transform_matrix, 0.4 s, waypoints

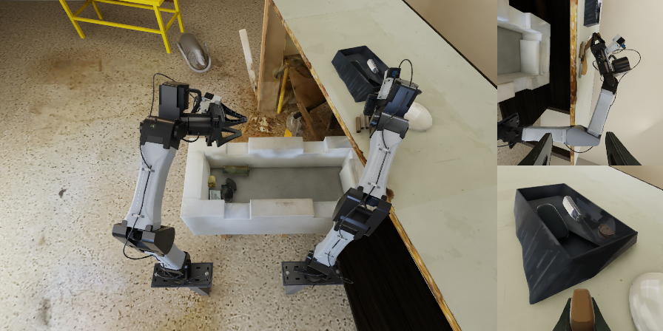R 487 -445 556, 86 -26 -43, -25 -97 8, 14. L 309 15 632, 19 -94 -29, 11 -28 95, 52. Camera -149 -1 1181, 52 -1 -86, -1 -100 0
right matrix: 0.438 -0.249 0.864 0.487 -0.038 -0.965 -0.258 -0.445 0.898 0.080 -0.432 0.556; gripper: 0.014
left matrix: 0.976 0.107 0.189 0.309 0.212 -0.277 -0.937 0.015 -0.048 0.955 -0.293 0.632; gripper: 0.052

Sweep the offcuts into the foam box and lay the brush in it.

right matrix: 0.417 -0.130 0.900 0.490 0.015 -0.989 -0.150 -0.368 0.909 0.076 -0.410 0.564; gripper: 0.000
left matrix: 0.976 0.107 0.189 0.309 0.211 -0.277 -0.937 0.015 -0.048 0.955 -0.293 0.633; gripper: 0.053
